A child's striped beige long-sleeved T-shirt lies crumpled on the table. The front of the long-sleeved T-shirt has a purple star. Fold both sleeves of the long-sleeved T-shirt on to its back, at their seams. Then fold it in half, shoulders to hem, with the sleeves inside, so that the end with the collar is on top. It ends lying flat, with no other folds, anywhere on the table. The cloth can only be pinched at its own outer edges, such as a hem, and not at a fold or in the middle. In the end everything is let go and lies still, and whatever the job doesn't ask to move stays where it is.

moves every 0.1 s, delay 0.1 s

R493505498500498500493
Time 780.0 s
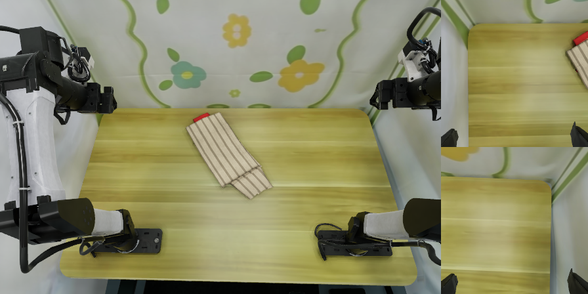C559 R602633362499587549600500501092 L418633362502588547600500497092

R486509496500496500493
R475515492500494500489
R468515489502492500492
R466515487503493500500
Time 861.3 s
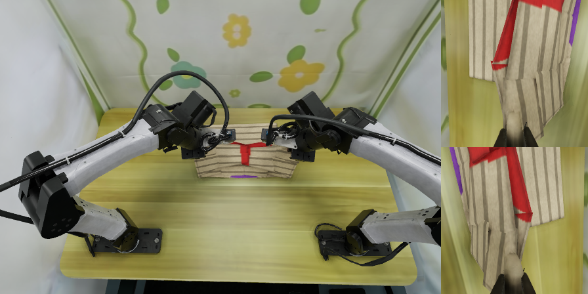C559 R545670353479589539515463592012 L483669355523590538507537407012

R489427505518500502490 L497428502518499497490
R491430497519499500490 L496429494518500499490
R493432492519499499490 L495432488518500501490
R495434486520500499490 L494434484519500502490
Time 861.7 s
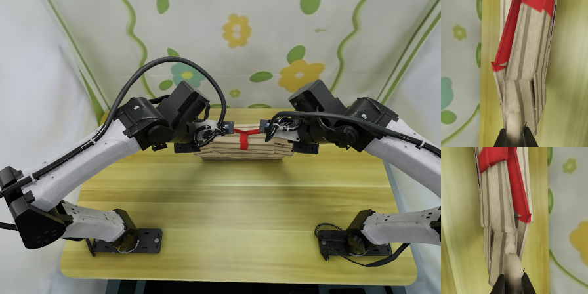C559 R541650351477583551510449586012 L482650352525583550506551414012

R496432485521500499490 L493434483520499502490
R498433487522501499490 L493434485522498502490
R499433489524501499490 L494434487523498502490
R500435492526502498490 L494434490525498502490
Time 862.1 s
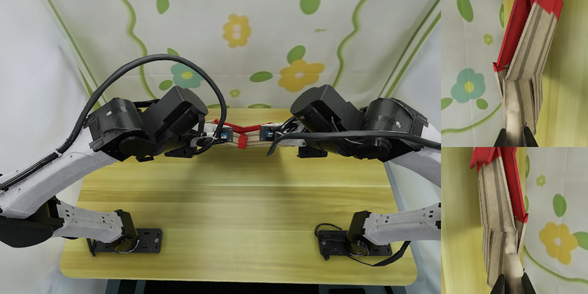C559 R539631342476573564501434575012 L481631342526573563498566425012

R501437494527502497490 L495435492527498503490
R501440497527502496490 L496439495527498504490
R501441497527502497490 L497442496527498505490
R501451500523503498490 L497452499523497504490
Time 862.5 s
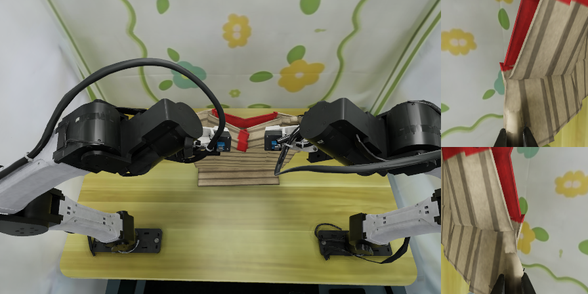C559 R538613336475557578494418557012 L481613336528557578492582443012

R501460502519504499490 L496461501519497503490
R501474504513504499490 L496474504512496502490
R500483505508504500490 L497483504508497501490
R499489505505503501490 L500489504505498501490
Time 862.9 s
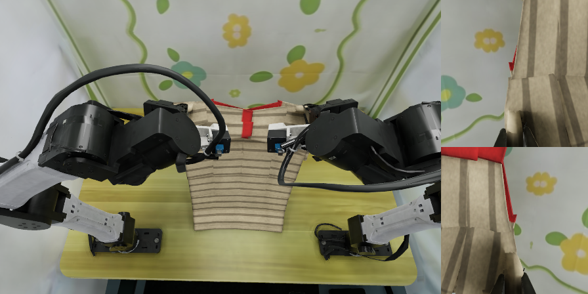C559 R539604335476544586491410544012 L480604335527544586491590457012

R498491504504502501490 L501492503504498501490
R497493503503502501490 L501493503503499501490
R497493503503502501490 L502494502
R497494502 L501495502
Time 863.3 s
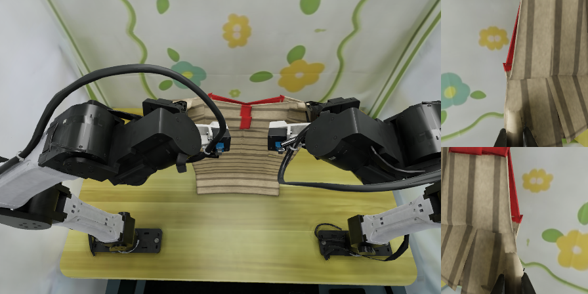C559 R539603335477542588492409542012 L480602335525542587491591459012

R498496501 L501496501
R499497501 L500498501
hold
hold
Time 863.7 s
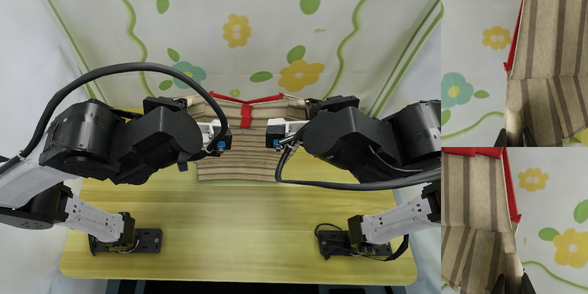C559 R539601336478541589493409540012 L480601336525541588490591460012

hold
hold
hold
hold
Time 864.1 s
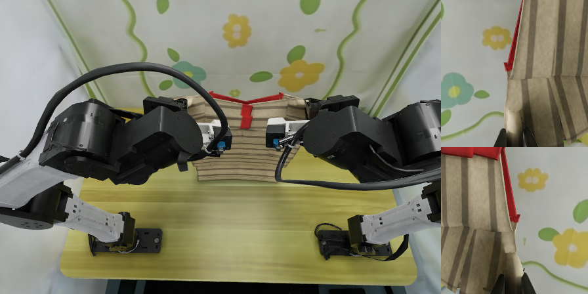C559 R539601336478540589493409540012 L480601336525541588490591460012

hold
hold
hold
hold
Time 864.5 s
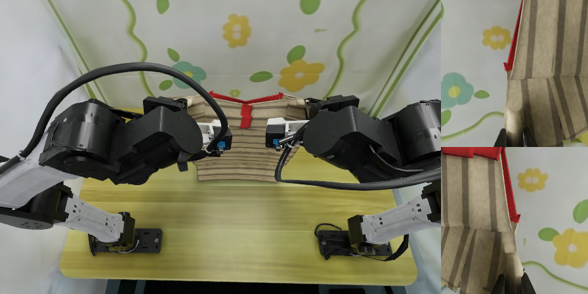C559 R538601336478540589493409540012 L480601336525541588490591460012

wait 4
R499498499501499500490 L500498499
R499495499 L500495499502500500490
R500489500504499498490 L500488500505501501490
R501484499507499497490 L500483500507501502490
R502480499509498496490 L500477499509501503490
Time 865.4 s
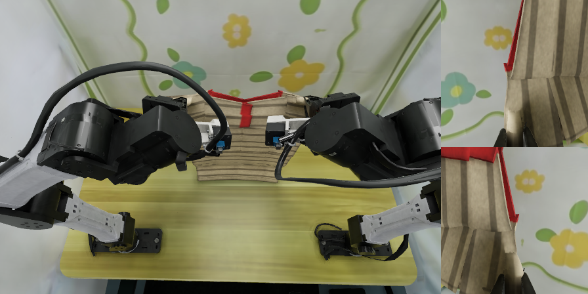C559 R538599336477539589494408538012 L480600336525539588490592462012

R502478499511498495490 L500475499511501504490
R502478500511498495490 L500478500511500505490
R502480500510499495490 L500480501510500505490
R503489501506500496490 L500488502506500503490
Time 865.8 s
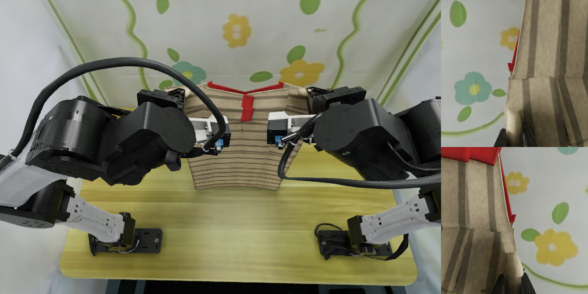C559 R537593336475532591491405531012 L480594335527533591488594469012

R502497502502500497490 L500497502502499502490
R501507506496501499490 L500506506496498501490
R501513510491502501490 L499512511491497499490
R500517516486502503490 L501517517487497497490
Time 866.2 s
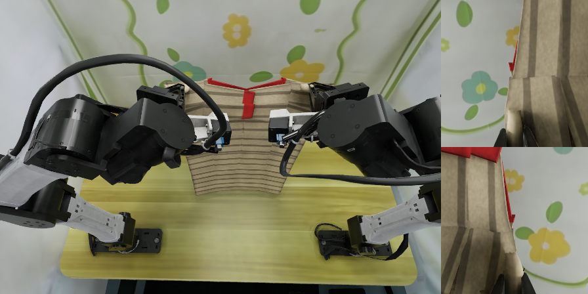C559 R538591337477530592489405528012 L480592337525531592487595472012

R498520518483502505490 L502520519484498495490
R497522520483500505490 L505521521483500495490
R494524521483499505490 L507522522483501495490
R494526521484498504490 L508523522484502496490
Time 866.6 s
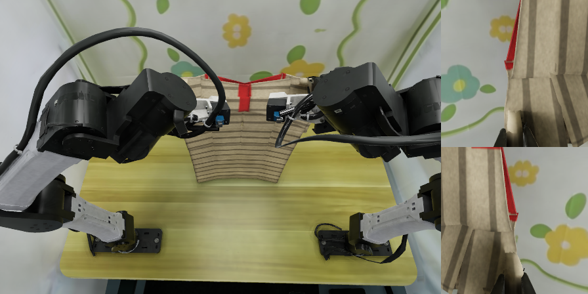C559 R540595345481541589496409542012 L478597345520542588494591458012

R492529521484497502490 L509524522485503496490
R491532521484496501490 L510525522485504497490
R491533522484496500490 L510528523484504498490
R491534522485496500490 L511531524485504499490
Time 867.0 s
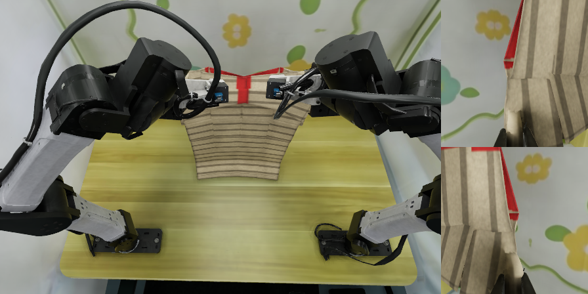C559 R541599353481550585503414551012 L478600352520551584501585448012

R491533522486496500490 L511530524487504499490
R491533522488495500490 L509529523489504499490
R492532523489496500490 L508531524490504500490
R493532523490496500490 L508532525490504500490
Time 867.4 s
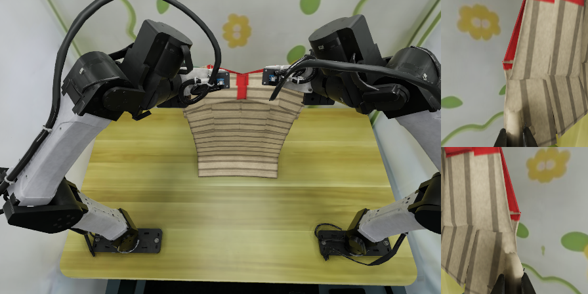C559 R540607363481559579506421560012 L478607363521560578504579438012

R494532523490496500490 L507532526490504501490
R494533523490496500490 L507532526491504500490
R494533523490496500490 L507532526491503500490
R494533523490496500490 L507532525490503500490
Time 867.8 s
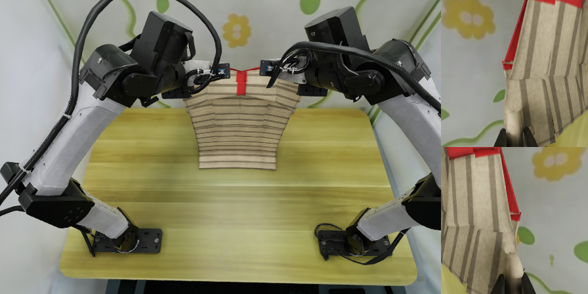C559 R540614373480563575507424565012 L479614372521563574505575434012

R495533524490497501490 L506532526490503500490
R495533524490497501490 L506532528491503499490
R495533525490497501490 L506530528491503498490
R495533525490497501490 L505531527491503499490
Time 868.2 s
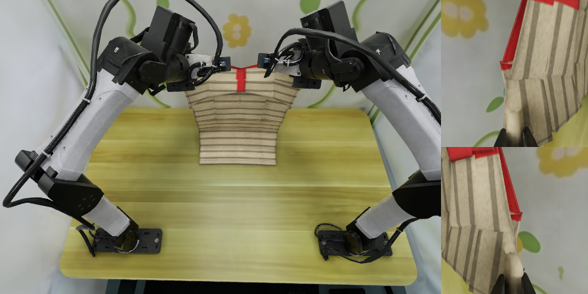C559 R540620382480567572509428569012 L479621382521568570506571430012

R495531525490497502490 L506531527491503499490
R495527525491497503490 L506527528492503498490
R494522525493498504490 L505524528493502497490
R495522523494498504490 L505522526494502496490
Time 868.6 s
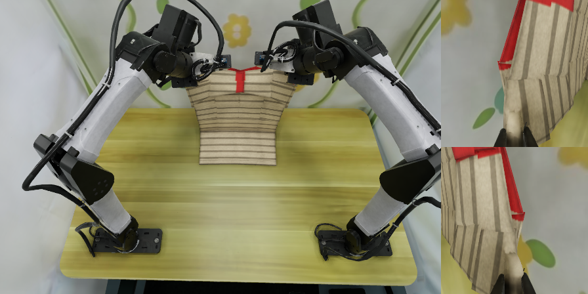C559 R541630391481573566509434575012 L479630390520574565506565424012

R495524521494498504490 L505523524495502496490
R496526518494498504490 L505525521495502496490
R496527515494498504490 L505526517495502497490
R496524509494498503490 L504525512494502498490
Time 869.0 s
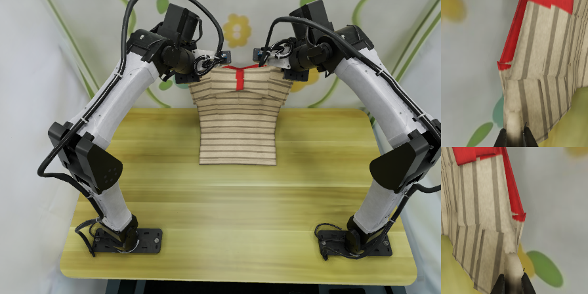C559 R540637400480575564511437577012 L480637399522575562509562422012

R497527505493497502490 L503527508494502498490
R497528504493498502490 L502528508494502498490
R498528503493498501490 L501527506493502499490
R499527502493498501490 L502526505493502500490
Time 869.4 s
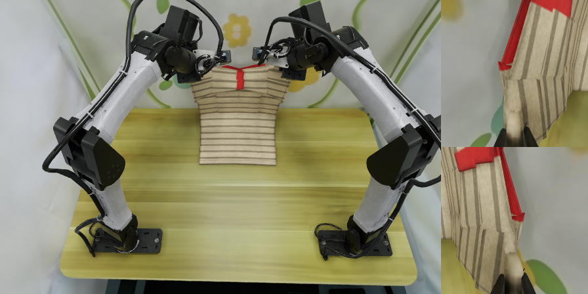C559 R540640403478575563512438578012 L480640403523576561510561421012

R499525501493498501490 L502525504494502499490
R499522500494498501490 L502520503495502499490
R498522500494498501490 L501520502495501499490
R498522500494498501490 L501521503495501499490
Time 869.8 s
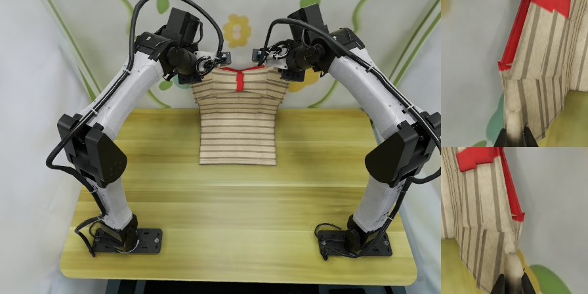C559 R540643405478576562512439579012 L480643404523577560510560420012

R499523501494499501490 L501523503494501499490
R499522500494499501490 L501523502494501500490
R499519498494498501490 L501520501494501500490
R500517497494498501490 L501517500495502500490
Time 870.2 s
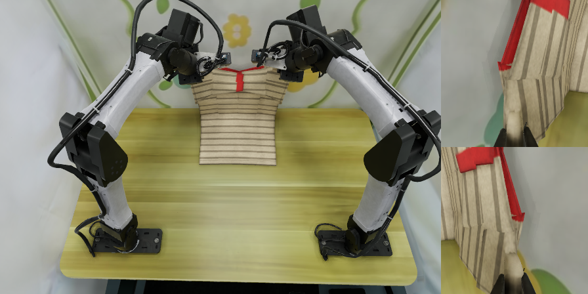C559 R540645406478576561512440579012 L481645405523577560510559420012

R500516497494498501490 L501516500495502499490
R499516497495499501490 L501515499495502499490
R499516496495499501490 L501515499495501499490
R499513496495499500490 L501513499496501500490
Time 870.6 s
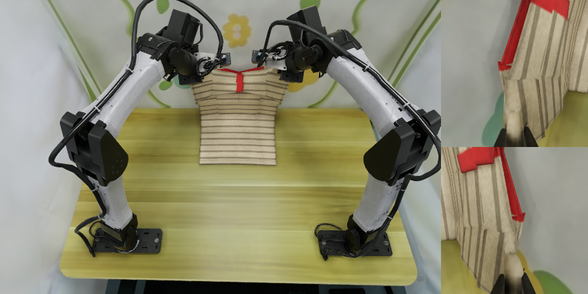C559 R540646406478577560512441580012 L481646405524578558510558419012

R499507498497499501490 L501510499
R500503499 L500504499
hold
hold
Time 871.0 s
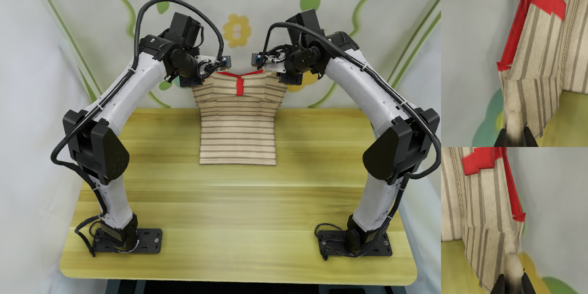C559 R539649406476578557512444582012 L481649405524579556509555417012

hold
hold
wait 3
R500497499498500500490 L500498500498501500490
R501495499495500501490 L500497501495502499490
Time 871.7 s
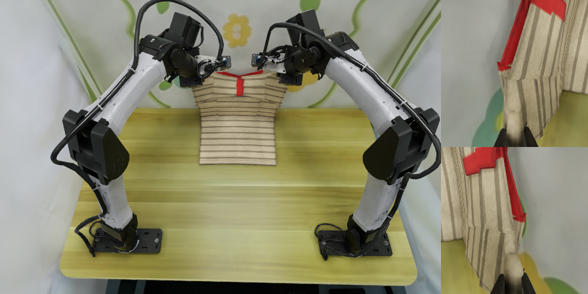C559 R540650405476579556512445583012 L481649405524580555509555417012

R499491497493497502490 L501492499493505497490
R497486496492495505490 L503484497492508495490
R495490489493492505490 L505486488493511494490
R493496485494490506490 L508492483495512494490
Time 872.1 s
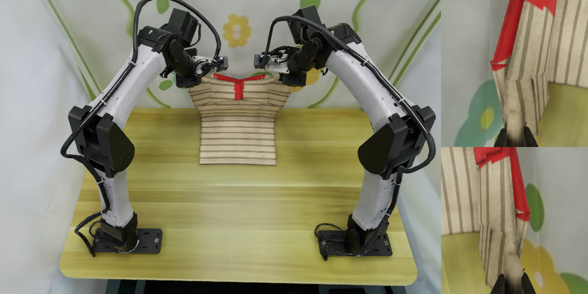C559 R541650401476586545510456589012 L479651402525587543505543410012

R493507481495489505490 L508505477495512495490
R494516477494489504490 L506514473494511495490
R496521474495492503490 L504518472495508496490
R496517475498494504490 L504516473497505495490
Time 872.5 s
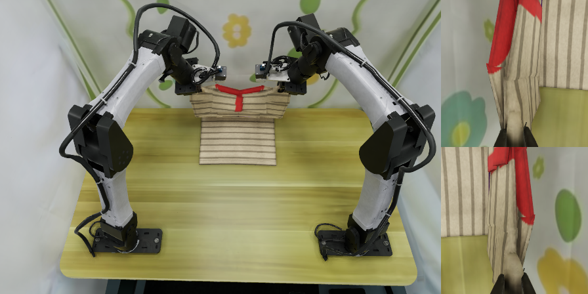C559 R540658395471590532503467594012 L480658396531590530497533406012

R496503482501496504490 L504504480500503496490
R495504483501497504490 L504506480499502496490
R494509482501498504490 L505510480499501496490
R495515481499499503490 L504514479498501497490
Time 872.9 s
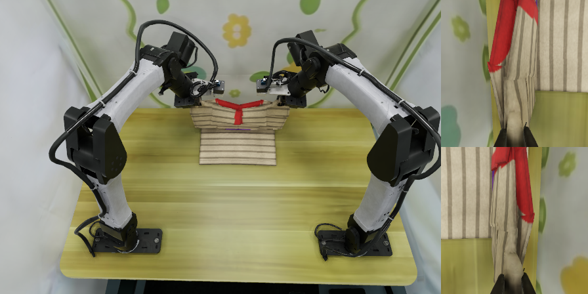C559 R541667389469591527502472596012 L479667390533591525495528404012

R494514483499499503490 L505514481499500497490
R492510488500499503490 L507510486501500497490
R491507491502499503490 L507507488501500497490
R491507494504499503490 L507507491502500497490
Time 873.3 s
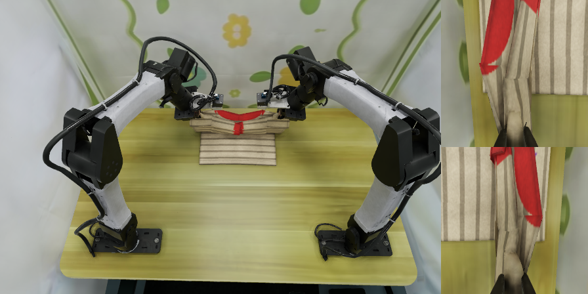C559 R542676384469592523502476597012 L478676385532592521495524403012

R492509494504499503490 L507508493503501497490
R493512494505499503490 L507512492505501497490
R493514494507499503490 L507514492507501497490
R493512488512499502490 L506512485511501498490
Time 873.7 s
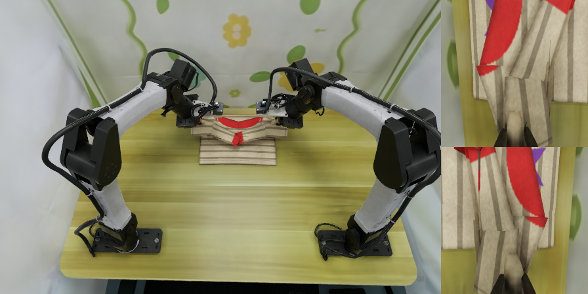C559 R541684383468591525502474597012 L478684384533591523495526404012

R493509483516499501490 L505509481515500499490
R495503475521500499490 L504503473520499500490
R497499471524502498490 L502499469523497501490
R499501468525504497490 L499501465523495502490
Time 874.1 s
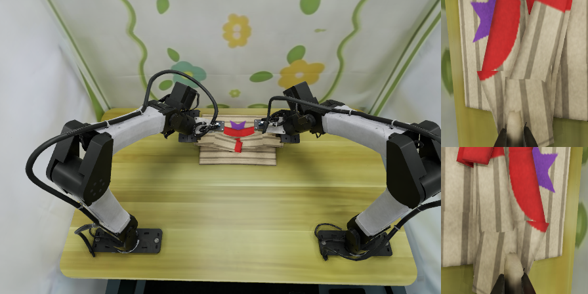C559 R539690376465585539500458591012 L480690378537585538493543410012

R502503471523506497490 L497503468522493502490
R504502480517507497490 L495503478516493502490
R506502487513508497490 L494504484512492502490
R503499491512507498490 L496502489510493502490
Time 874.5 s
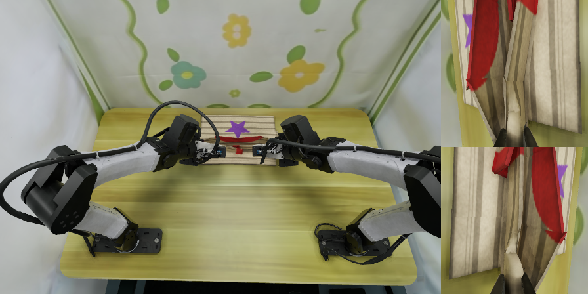C559 R538694365467576556499441581012 L481694366536576554493560420012

R502499491511506499490 L497501488509494501490
R501498493510505500490 L497499491509494500490
R501496495509505500490 L498497493508495499490
R500494498507504500490 L498496496506495499490
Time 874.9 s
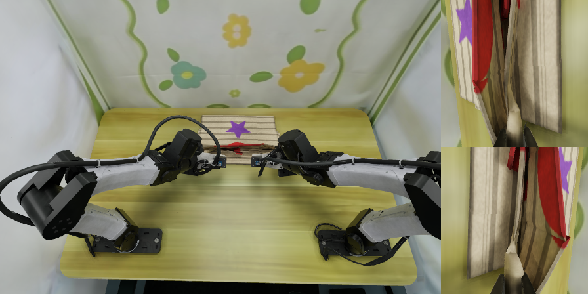C559 R539697361471573562499435576012 L480697362532573561494566425012

R499493499507504501490 L499495497506496499490
R498493499507504502490 L501494496506496499490
R498495496506503501490 L501496495506497499490
R498496496506503501490 L501496495506496498490
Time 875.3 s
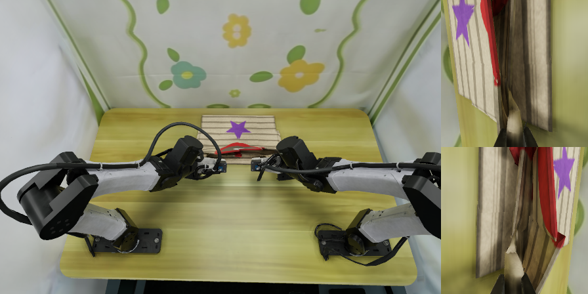C559 R539698359472571565499433574012 L479698360530571563494567426012

R498493499506503502490 L500495497505497498490
R498492501505503502490 L500493499503497498490
R498491503504503502490 L501491501503497498490
R497490503504502502490 L502491501503498497490
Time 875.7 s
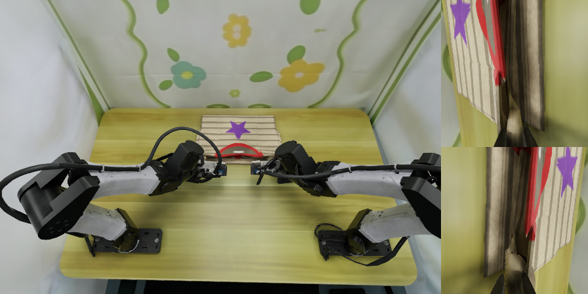C559 R539700358474570566500431573012 L479700359529570565494569428012

R497490502504502502490 L502491501503498497490
R497490502504501502490 L502491501503498497490
R497491503503501502490 L502493501502498498490
R498494502502501502490 L501496501
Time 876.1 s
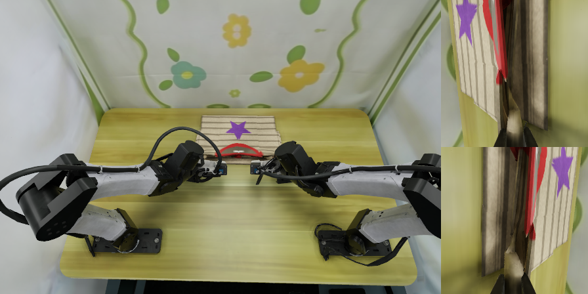C559 R539698358474569568501430571012 L479698359529569566496570429012

R498497501 L500498501
R498497501 L501498501
hold
hold
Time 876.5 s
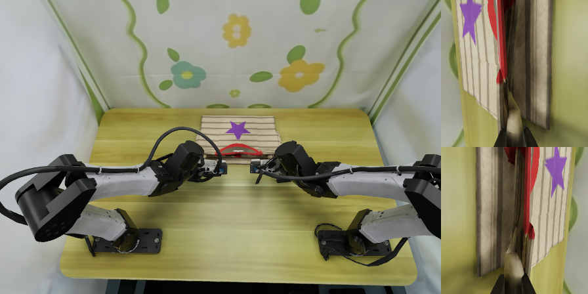C559 R539698358474568569502429570012 L479698359529568567497571429012

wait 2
R499500499500499500514 L501499499500501500514
R499500498 L501499498
R499500496500499501514 L501500495500501499514
R500502494499498501500 L500501493499502499500
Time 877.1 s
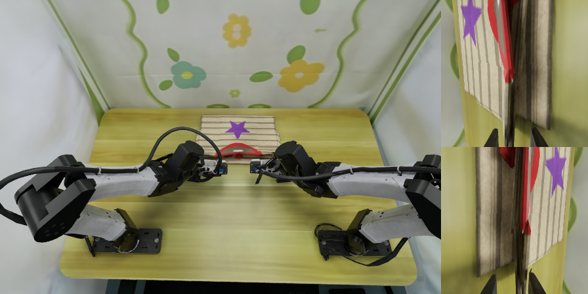C559 R538697358473567569502429570025 L480697359530568567497571430025

R501504491498498501514 L499503490498502499514
R501506489497497501513 L498505489497502499513
R503502485494496502506 L496503485494503498506
R506499482491495503500 L492500481491504497500
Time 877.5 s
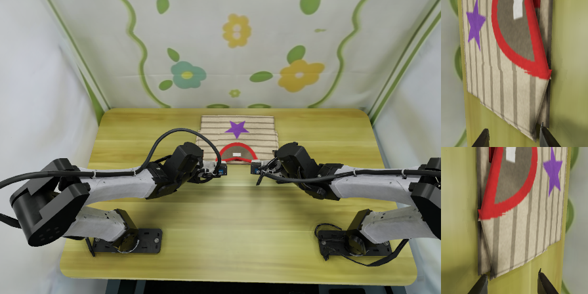C559 R538696357472566569503428570040 L480696357531567567498571430039

R511489478487494506500 L488489478487506494500
R514482476484493508500 L486480477484507492500
R518470482482494509500 L483468483482507491500
R516458488481493510500 L486455490482507489500
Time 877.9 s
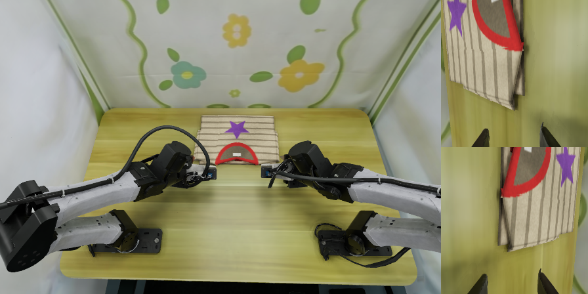C559 R546693350469575559502439579040 L471694350532577556497560420039

R514449495483493510500 L488446497484507489500
R513448497484492509500 L488446498485508491500
R508459497487492508500 L493456499489509492500
R502468499491492507500 L498466501493509493500
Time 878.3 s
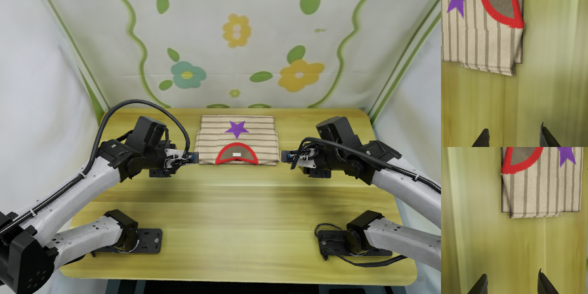C559 R555681347467583544507455589040 L463681348534585541502543410039

R496484498494492505500 L503482500496508495500
R494493498496493504500 L506489500498507496500
R495497498497494503500 L506493500499505497500
R496498499497496502500 L504495500499504497500
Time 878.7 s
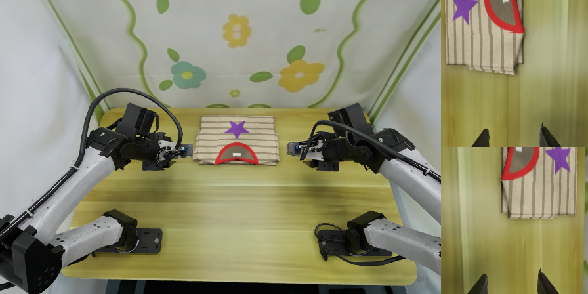C559 R556673347462584538505461592040 L461674348539585534499538407039

R497498500498497502500 L504495501499503497500
R497498500498497501500 L504495501499503497500
R498498500498498501500 L503496501499502498500
R498498500 L502498500
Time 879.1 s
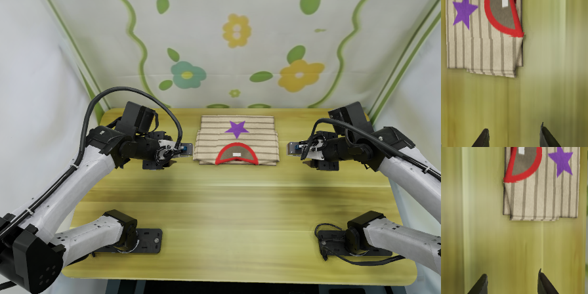C559 R556673347460584536503462592040 L462673348542585533498537407040

hold
hold
hold
hold
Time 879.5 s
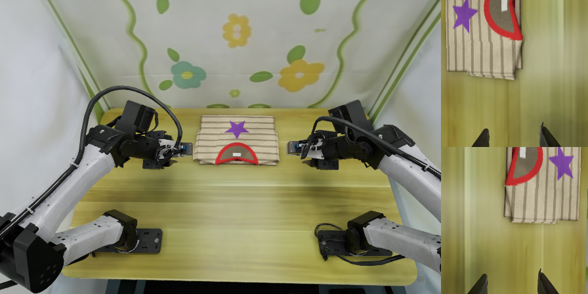C559 R555673347459584535503463593040 L462673348543585532497537407040

hold
hold
hold
hold
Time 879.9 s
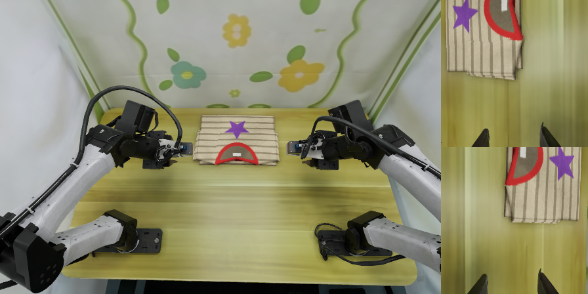C559 R555673347459584535503463593040 L462673348543585532497537407040

hold
hold
hold
hold
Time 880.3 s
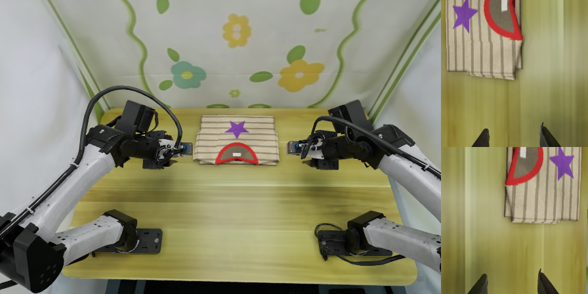C559 R555673347459584535503463593040 L462673348543585532497537407040

hold
hold
hold
hold
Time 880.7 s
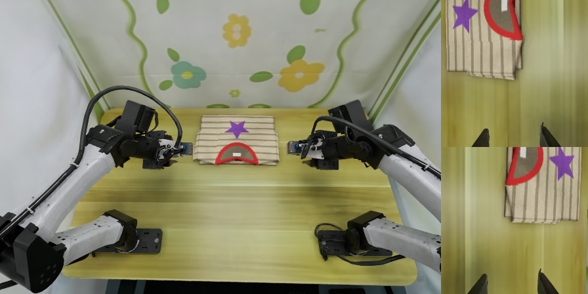C559 R555673347459584535503463593040 L462673348543585532497537407040

done
